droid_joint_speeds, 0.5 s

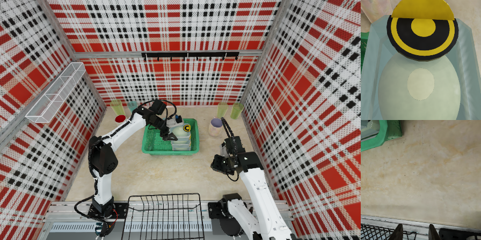R joints 7 50 55 -75 -17 24, 161 -236 170, 28 33 -90, -17 -91 -38, 28. L joints -33 117 111 -58 36 46, 350 -40 188, -2 -68 -73, -100 -2 5, 79. Camera -123 -72 866, 65 1 -76, 0 -100 -1

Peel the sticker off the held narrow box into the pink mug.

[0.00, 0.00, 0.00, 0.00, 0.00, 0.00, 0.70, -0.01, -0.03, 0.28, -0.19, 0.04, -0.01, 0.28]
